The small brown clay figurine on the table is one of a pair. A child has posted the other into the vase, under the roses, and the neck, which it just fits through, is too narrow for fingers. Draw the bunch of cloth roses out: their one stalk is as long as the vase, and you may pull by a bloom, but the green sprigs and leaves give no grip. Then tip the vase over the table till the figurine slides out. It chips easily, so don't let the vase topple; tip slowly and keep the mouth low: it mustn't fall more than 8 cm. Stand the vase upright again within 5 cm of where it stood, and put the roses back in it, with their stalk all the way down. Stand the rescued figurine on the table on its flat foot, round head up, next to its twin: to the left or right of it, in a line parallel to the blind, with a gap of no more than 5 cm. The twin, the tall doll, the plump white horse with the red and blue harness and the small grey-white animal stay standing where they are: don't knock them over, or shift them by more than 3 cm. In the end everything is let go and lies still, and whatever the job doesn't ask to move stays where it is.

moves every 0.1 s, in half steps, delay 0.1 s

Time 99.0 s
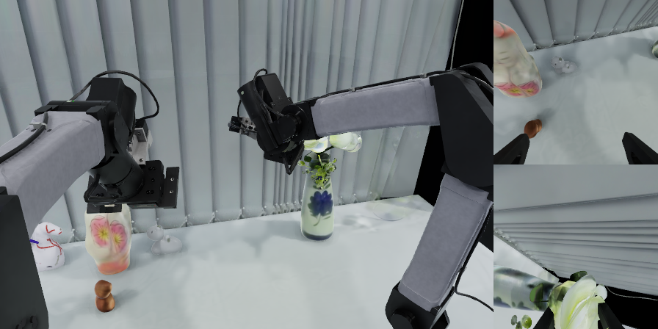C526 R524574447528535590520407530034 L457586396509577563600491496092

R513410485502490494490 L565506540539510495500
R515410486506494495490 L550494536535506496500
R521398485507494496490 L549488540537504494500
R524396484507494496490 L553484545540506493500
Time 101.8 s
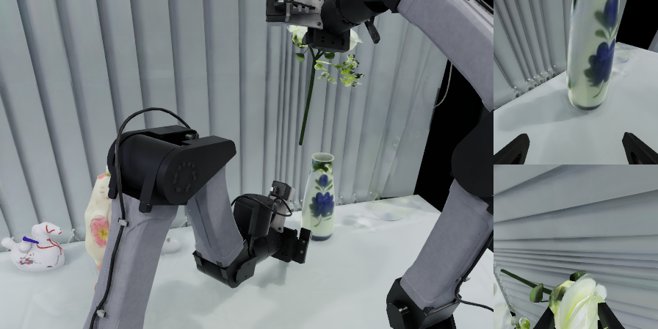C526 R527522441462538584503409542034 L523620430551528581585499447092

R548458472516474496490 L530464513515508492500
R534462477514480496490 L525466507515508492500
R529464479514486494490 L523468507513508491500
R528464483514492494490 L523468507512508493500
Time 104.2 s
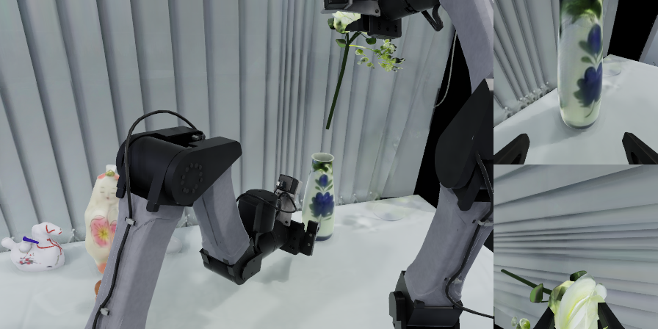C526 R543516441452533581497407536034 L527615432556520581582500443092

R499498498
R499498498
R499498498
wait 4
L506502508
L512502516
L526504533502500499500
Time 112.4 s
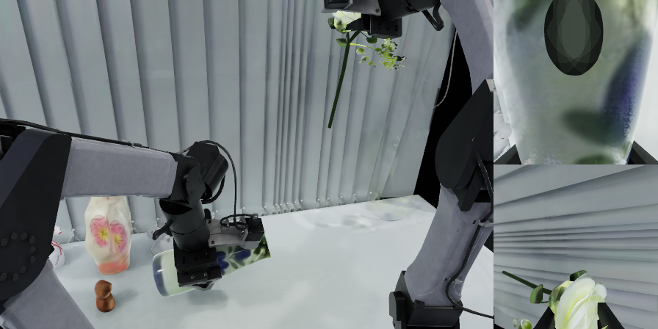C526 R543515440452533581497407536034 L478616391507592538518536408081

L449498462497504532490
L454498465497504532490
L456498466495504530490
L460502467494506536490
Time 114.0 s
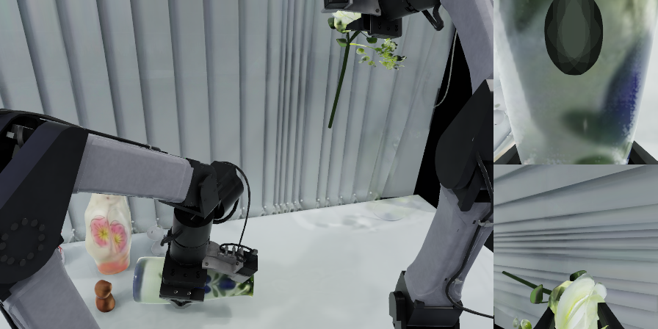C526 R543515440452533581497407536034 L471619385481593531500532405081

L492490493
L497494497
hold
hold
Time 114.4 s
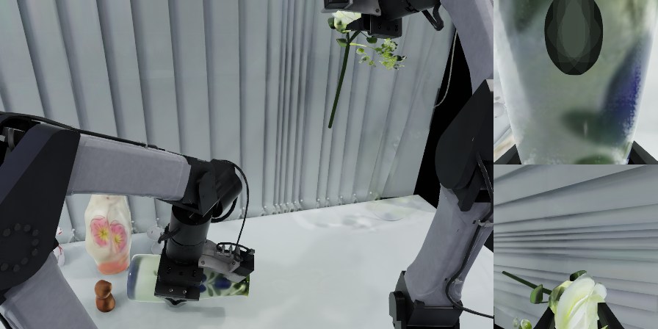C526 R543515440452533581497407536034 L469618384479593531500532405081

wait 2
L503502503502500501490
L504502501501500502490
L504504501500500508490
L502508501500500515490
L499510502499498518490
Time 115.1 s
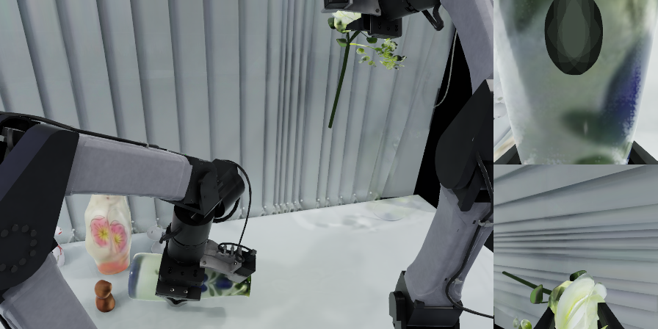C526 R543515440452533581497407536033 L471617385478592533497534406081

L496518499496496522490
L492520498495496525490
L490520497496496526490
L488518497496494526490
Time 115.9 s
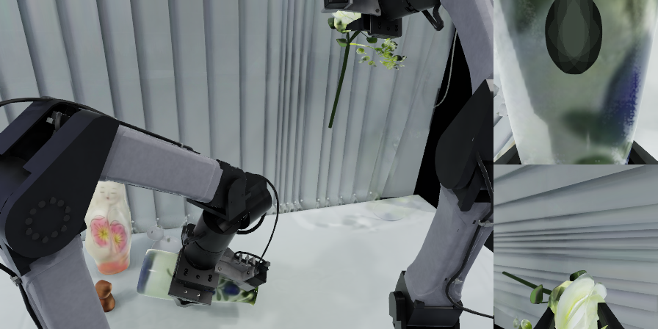C526 R543515440452533581497407536033 L473619386465587534492533406081

L482508490495496524490
L481508488493496523490
L480506490493496525490
L480504490493496525490
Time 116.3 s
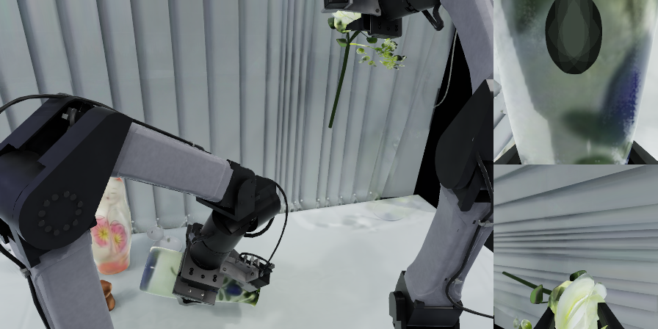C526 R543515440452533581497407536033 L474618386461585534491533406081

L479504487492496527490
L479502487492496527490
L477502485492496527490
L475502484492498527490
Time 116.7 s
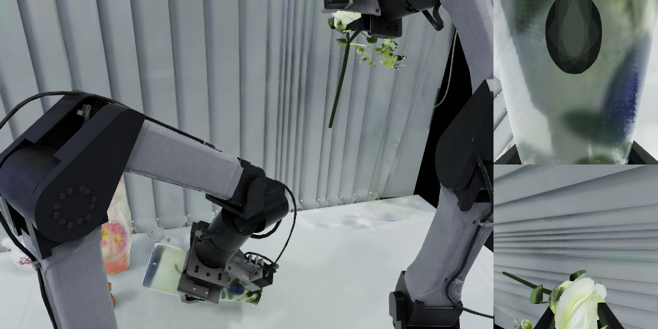C526 R543515440452533581497407536033 L475617387457583534490533406081

L475502484491498529490
L475502484491498529490
L475500486491498531490
L473500486491498531490
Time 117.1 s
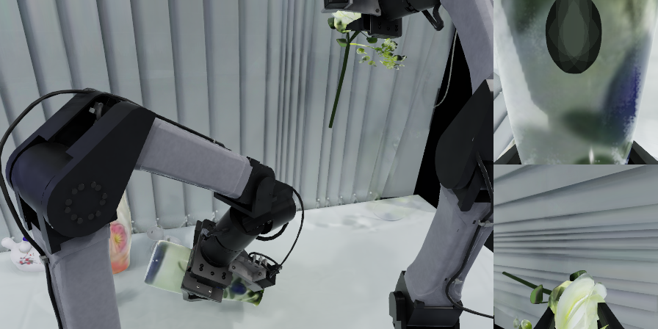C526 R543515440452533581497407536033 L476616387453581534489533406081

L473498486491498531490
L472498483491498531490
L472498483490498533490
L472498483490498533490
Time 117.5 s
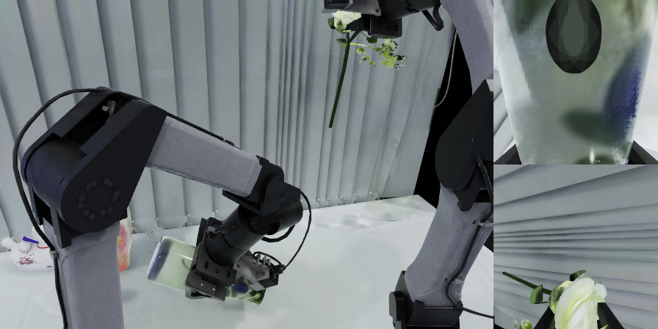C526 R543515440452533581497407536033 L477615387449579534488532406081

L472498483490498533490
L470498483491498531490
L468498482491498531490
L466500482490498528490
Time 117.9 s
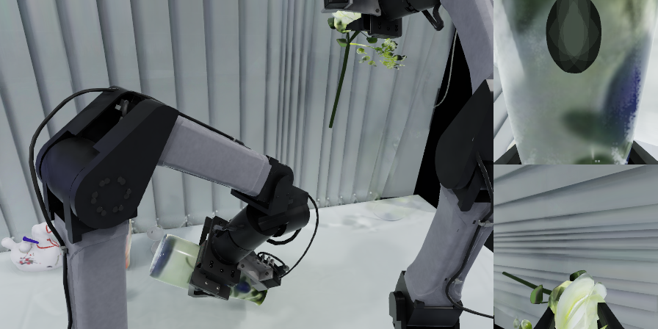C526 R543515440452533581497407536033 L478615387446577534487532406081

L466502482490500526490
L466504482490500526490
L467504484490500526490
L470504483489500522490
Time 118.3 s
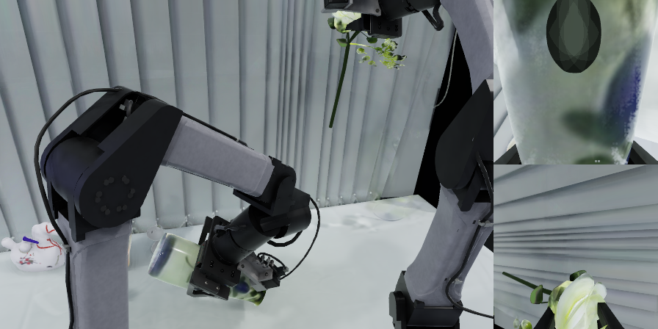C526 R543515440452533581497407536033 L477615387443575533487532406081

L475502484491500516490
L483498489495500511490
L486500490496500507490
L492502493
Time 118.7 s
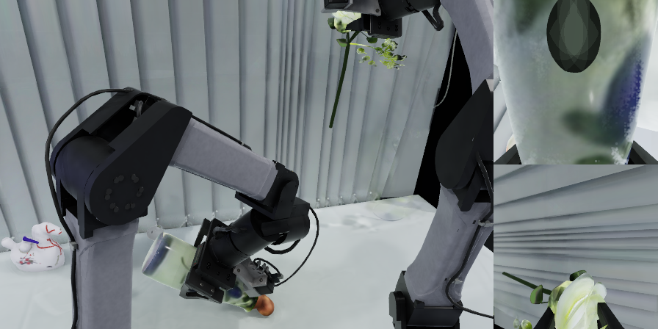C526 R543515440452533581497407536033 L474614386438572532484528405081

L493504494
L495506494
L497506495
L499504498
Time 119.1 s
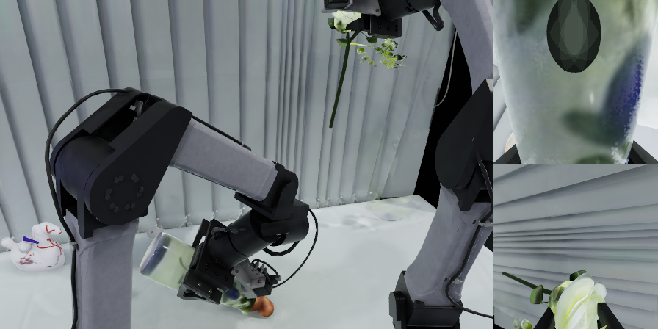C526 R543515440452533581497407536033 L474614385437571531484527405081

hold
hold
L494498498498502499490
L490494499496502501490
L479486500
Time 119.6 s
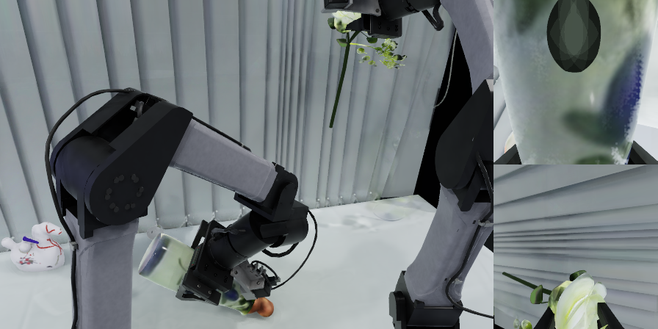C526 R543515440452533581497407536033 L473615385437571530484526405081

L472476502499502498490
L472472504503500490490
L476468510508498481490
L499472523514498469490
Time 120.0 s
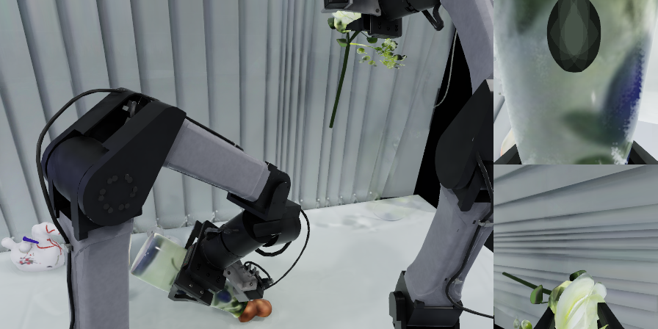C526 R543515440452533581497407536033 L469613384437572529484525404081

L522482532517498457490
L542496542520496447490
L559504547523496438490
L571506555524494432490
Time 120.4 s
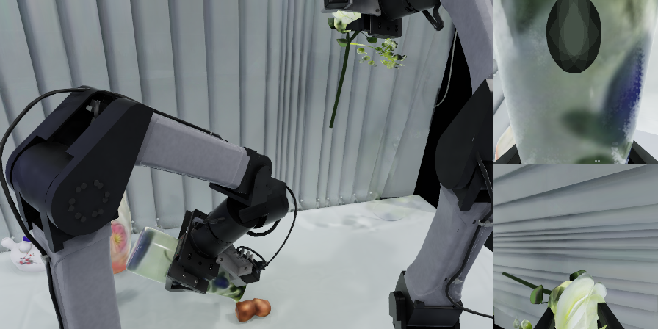C526 R543515440452533581497407536033 L469611387444577531489530405081

L580506561527494429490
L586504569528494427490
L591502573530496426490
L594494576531496424490
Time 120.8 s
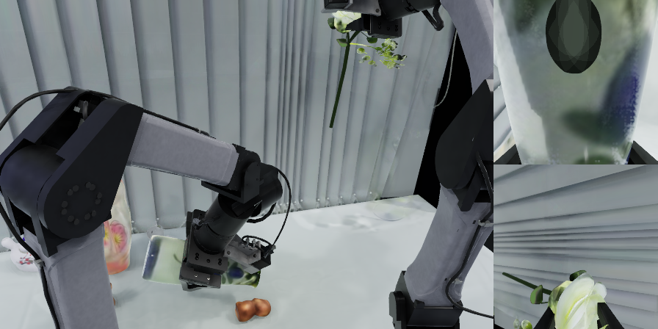C526 R543515440452533581497407536033 L475616392462586533503537407081

L599486580534494422490
L604466585537494419490
L610448593541492418490
L615434599542492414490
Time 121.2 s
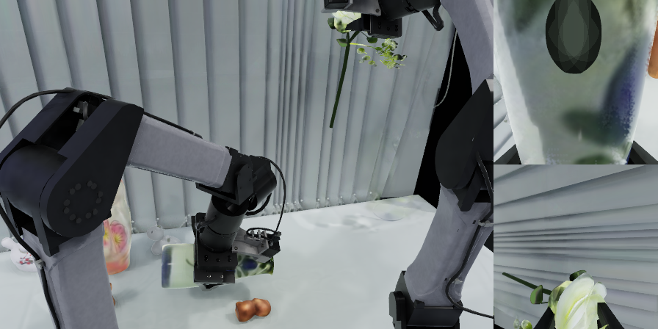C526 R543515440452533581497407536033 L482619397479591536515539409081

L598432585538496428490
L602422591541496427490
L609410597544496423490
L600412590541498431490
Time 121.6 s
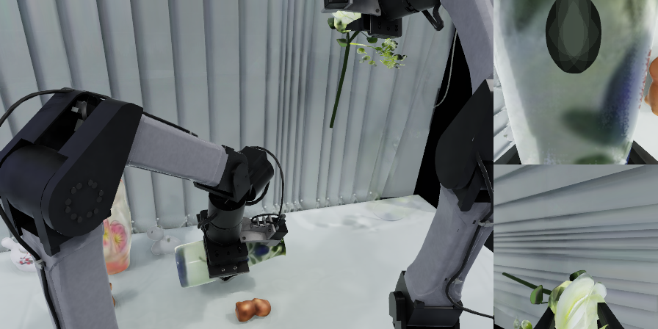C526 R543515440452533581497407536033 L487618401491591539526540412081

L588414583539500441490
L594406591540500435490
L587408586539500441490
L584408583539502445490
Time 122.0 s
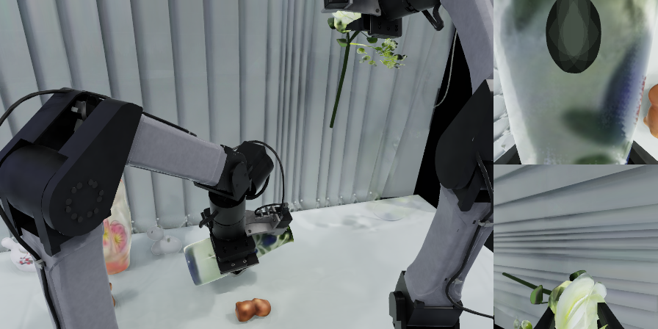C526 R543515440452533581497407536033 L492617404501590543535540415081

L595398593544502436490
L592400590541502439490
L587402586540504443490
L597396596544502438490
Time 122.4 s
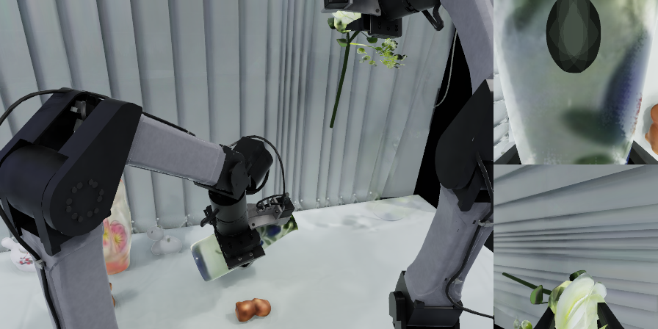C526 R543515440452533581497407536033 L495616407507588547540540418081

L592398592540504441490
L587400586541504445490
L579400580538506451490
L573400576539508453490
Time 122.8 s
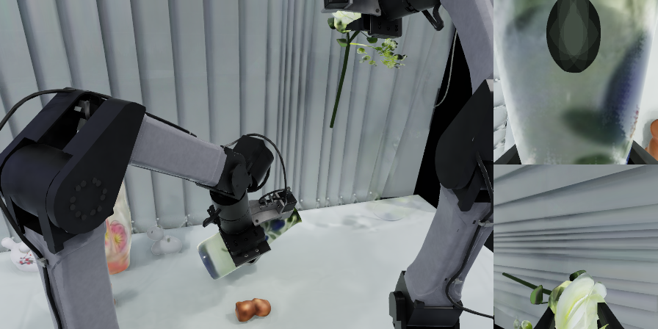C526 R543515440452533581497407536033 L497616409511587549544540420081

L592390592543506440490
L592390592545506440490
L585394586543506446490
L594392591545504440490
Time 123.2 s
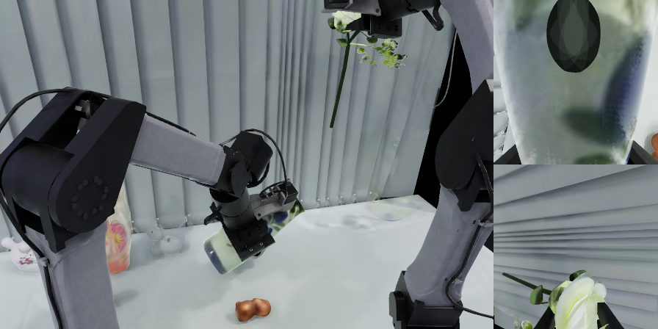C526 R543515440452533581497407536033 L500613413517583553550539422081

L586400582541506445490
L582402576538506449490
L591392586542506442490
L586392582543506446490
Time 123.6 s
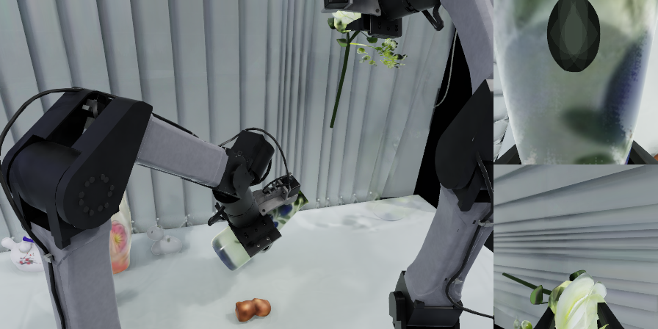C526 R543515440452533581497407536033 L504613415522581555554537425081

L581394578542508450490
L572392567540510456490
L587384580546508443490
L585386579544508444490
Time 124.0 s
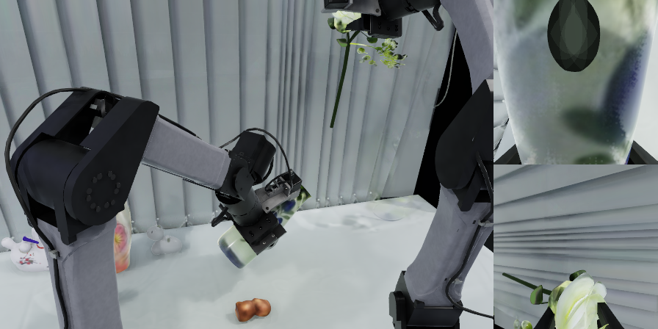C526 R543515440452533581497407536033 L506613418525578557558535426081

L580388574543508448490
L589382581547508441490
L584380577546508445490
L581382572545510449490
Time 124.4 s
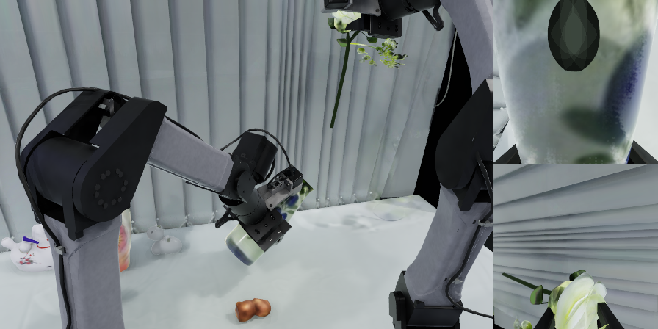C526 R543515440452533581497407536033 L510613422530574561563532430081

L570382560543512454490
L567380555542512458490
L565382555541512460490
L583378571547510447490
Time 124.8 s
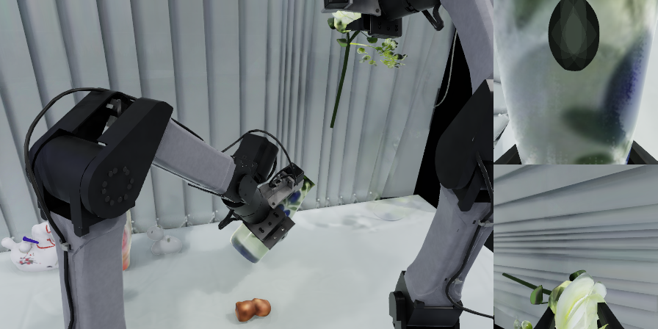C526 R543515440452533581497407536033 L511613423532572562565531430081

L579380570546510449490
L589388579549506440490
L593398580548502435490
L602402587548500429490
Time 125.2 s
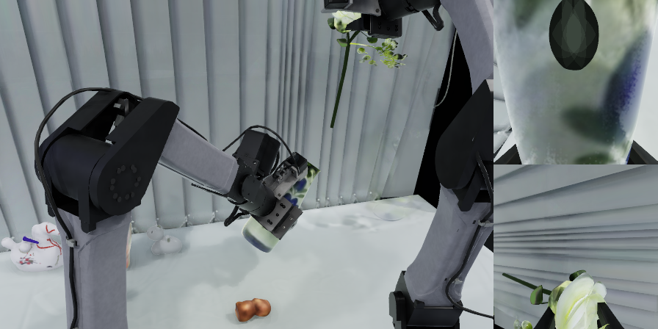C526 R543515440452533581497407536033 L517609429540563567569527433081

L585400571545502438490
L588386570548502435490
L576372554549506446490
L570370546548508452490
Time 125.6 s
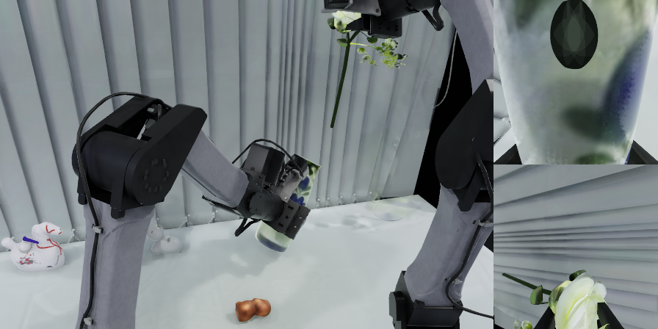C526 R543515440452533581497407536033 L522613436544555571577518439081

L574378547548508450490
L583386556549506441490
L594398563550504438490
L595404560550504436490
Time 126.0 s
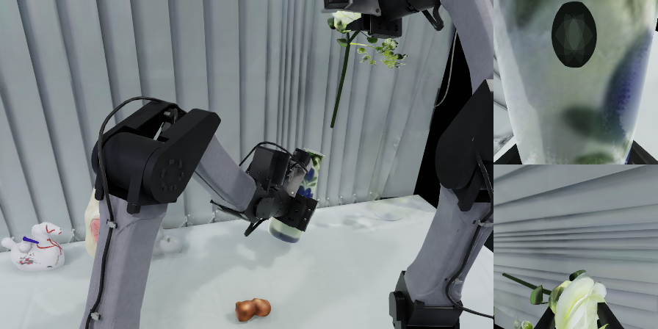C526 R543515440452533581497407536033 L528612442548545575580513441081

L587400553549504440490
L579394549551502442490
R497500495 L561404535548502452490
R495500490 L545414524546502457490
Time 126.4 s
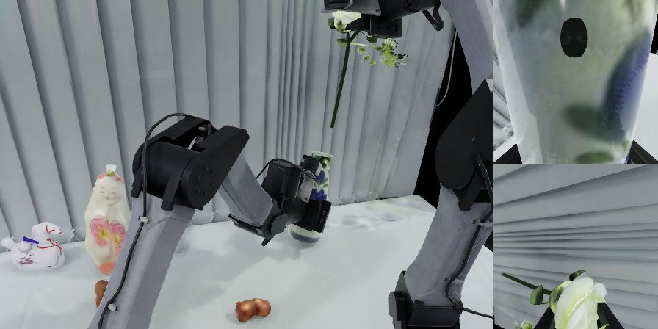C526 R543515440452533581497407536033 L538616449553534578582503443081

R490502478 L531428514539502466490
R486500464 L522442509536502471490
R482498455 L519448506532502476490
R484498456 L518450503529504479490
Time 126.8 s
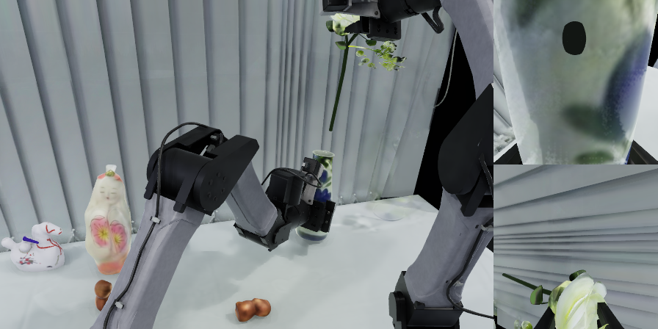C526 R541516436450533580497407536033 L541617451555524580582501443081

R493500469 L516452501527504481490
R496508478 L516452501524504482490
R496510484496506501490 L515452500524504484490
R496514484496506501490 L515450498522504483490
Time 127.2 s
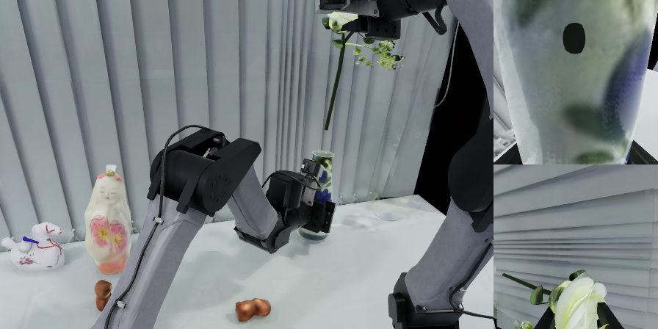C526 R539515431450531581497406534033 L541617451555522580582501443081

R496508484 L515452498522504483490
R498508485 L515452498522504483490
R498510487 L515452498522504483490
R500510492 L513452498521504485490
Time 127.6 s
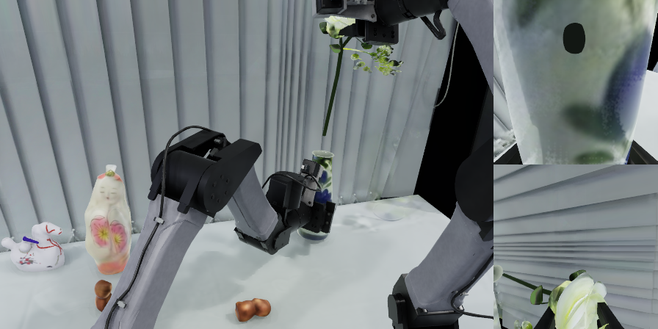C526 R538517428450532580497407535033 L541617451555521581582500443081

R502506499 L511452499519502487490
R505502504 L509452498518502489490
R503500503 L506452500516502488490
R503496503 L504452501516502488490
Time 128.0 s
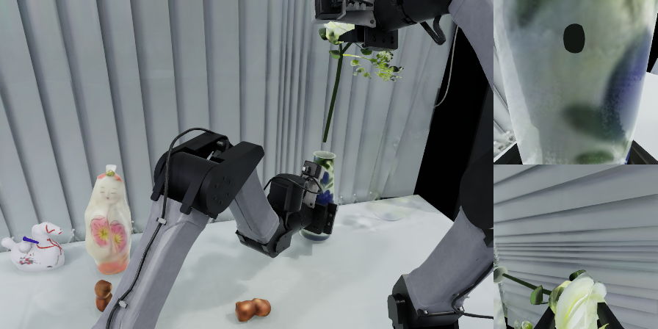C526 R537519427450533580497407537033 L542617451556519580582500443081

R503492503 L501454504515500490490
R503492503 L499458504513500491490
R503492503 L499468504511500493490
R501492502 L497476503507500496490
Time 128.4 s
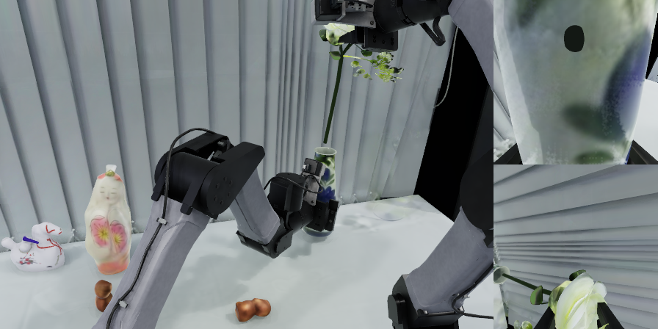C526 R538519427451533580497407537033 L543613451557513581582500442081

R501494502 L498484501
R501496502 L498490501
L498494499
hold
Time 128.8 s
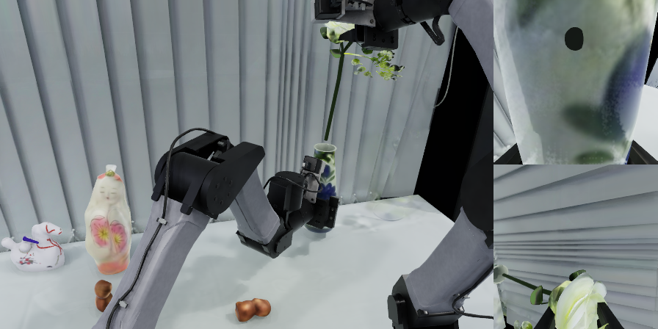C526 R538518428452532581498407536033 L543612451557511581582500442081

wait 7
R499500502
R499500504502500499490
R501508504 L501500498
R499514504 L501504498
R499522502 L500510500
R500520500 L500516500
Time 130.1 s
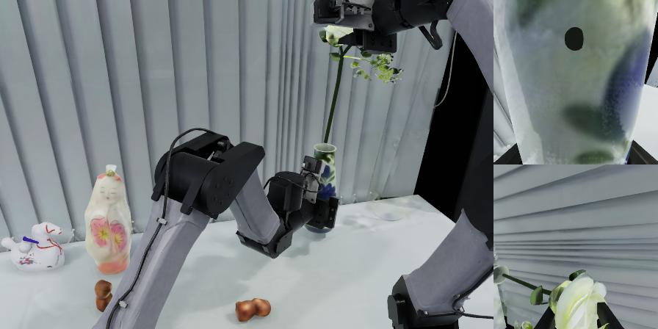C526 R538521428452533581498407536033 L543612451557511581582500442081

R500518500506500500490 L500522500
R501516502508500500490 L500528500
R501518504508500500490 L500534500
R500518508510500501490 L500540500
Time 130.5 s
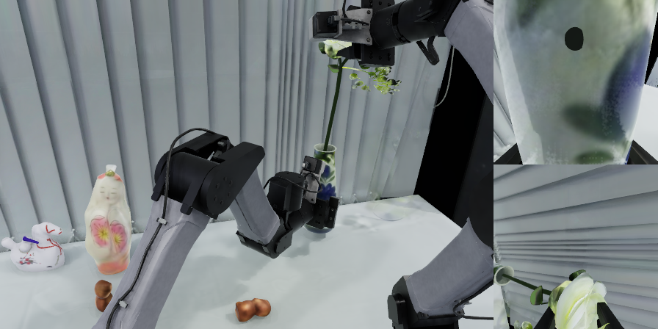C526 R538526428452532581498407536033 L543612451557511581582500442081

R497532512510500501490 L502544499
R496544513508500500490 L502550499
R493552517508500500490 L501556498
R494552519508500500490 L500560500
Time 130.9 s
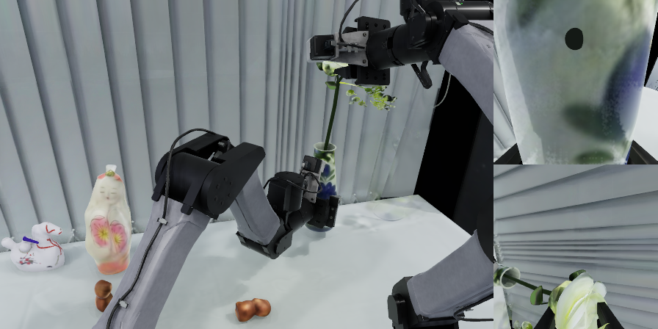C526 R537535430452532581498407535033 L543611451557509581582500442081

R492554519508500500490 L500558500
R490552518510500501490 L500554500
R489552517510500501490 L500550500
R490550518510500501490 L500546500
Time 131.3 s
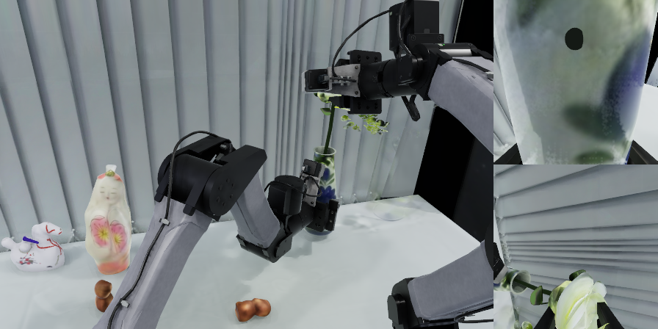C526 R536547432452533581497407536033 L543613451557510581582500442081

R491550516508500502490 L500544500498500501514
R491552516508500502490 L500544500498500501513
R492544514508500502490 L500544500498500501512
R492536512508500500490 L498570499489500509500
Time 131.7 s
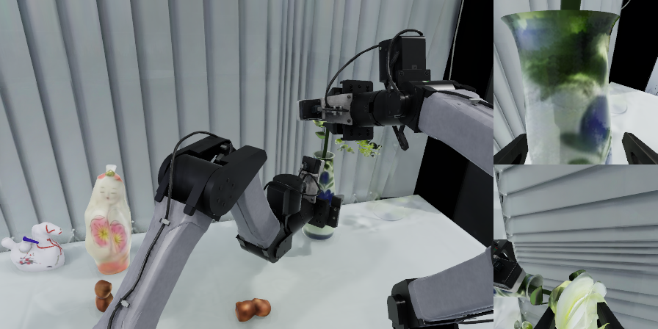C526 R535561434452534581497407537033 L543607451558500582582500442092

R495524511508500500490 L494588492479500515500
R493522510510500501490 L488580484479500515500
R493524510508500502490 L475556465479500515500
R493526510506500502490 L462546447479500515500
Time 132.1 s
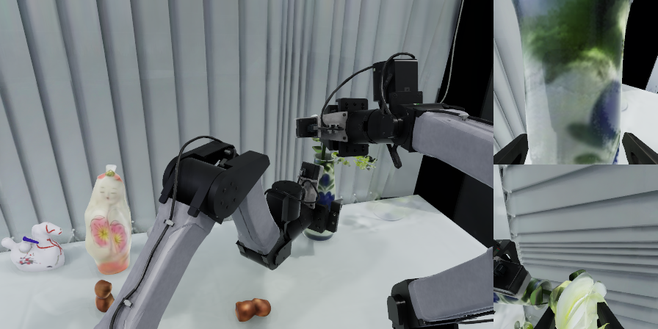C526 R535567435452533581497407536033 L543614451558504582582500442092

R493526508 L449528433479500515500
R493528508504500501490 L444488429485500510500
R494524507 L459462448493500504500
R496514505500500500490 L459464448492500506494
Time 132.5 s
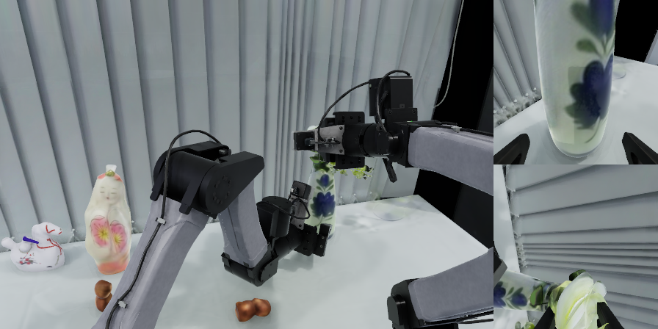C526 R534573436452532581498407536033 L534620439557516581582500442092

R496510505 L451484442487500509494
R496512505 L442500435482500511500
R496514505 L438502434481500513494
R497512503 L435504433479500515494
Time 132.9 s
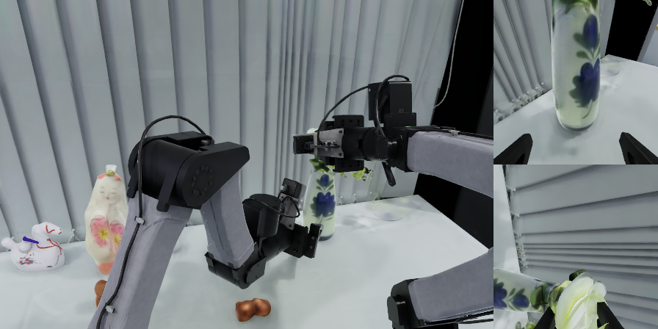C526 R534574436452532582498406535033 L528616431557519580581500442084

R497508503 L432516434476498516500
R495508503 L435522437476498516495
R495506503 L444526444476500516495
R495508503 L448532449476500516500
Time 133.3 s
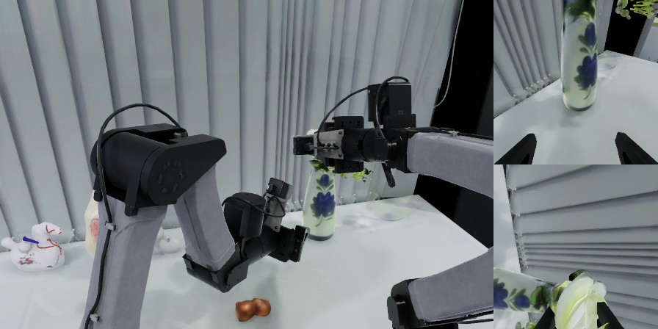C526 R534574436452532582498406535033 L520614422556524579581500442076

R497506503 L452532457478500517500
R498506501 L458532460479500515500
R498504499 L465534464479500515500
L468534468480498513500
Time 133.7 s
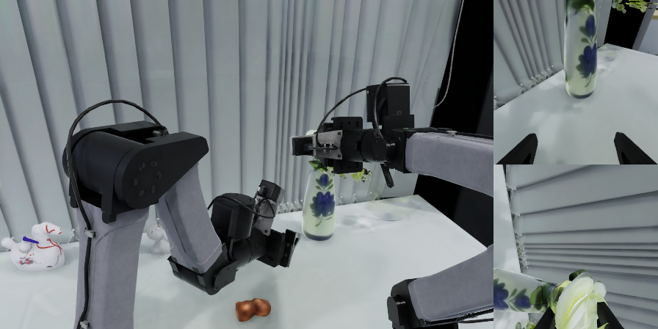C526 R534575437452532582498406535033 L516614419556528578581500442076

L468532468481498513500
L468532468481498513500
L465530469482498511500
L467530471482498511500
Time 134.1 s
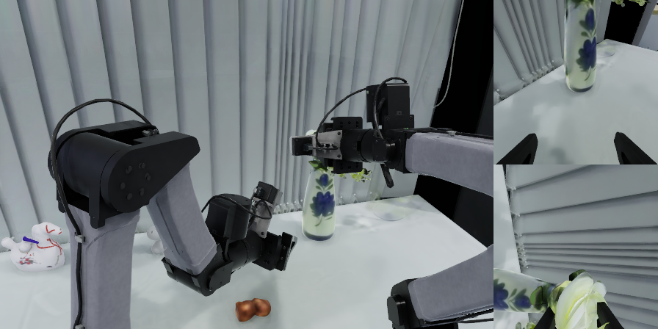C526 R534575437452532582498406535033 L515614416556530577581500442076

L470532474484498512500
L476532476485500510500
L479532479485500510500
L479530479485498510500
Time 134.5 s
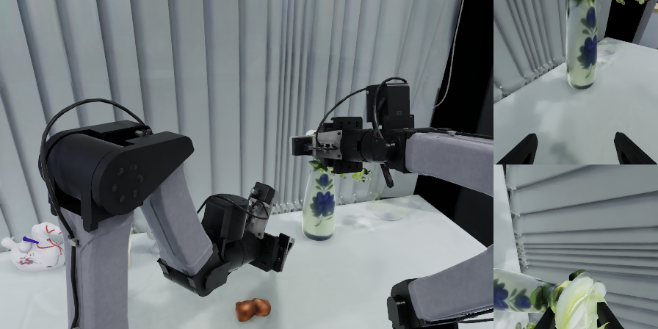C526 R534575437452532582498406535033 L513614415555531577581501442076

L480528482485498510500
L480528482485498510500
L482526484487498509500
L485528487488498507500
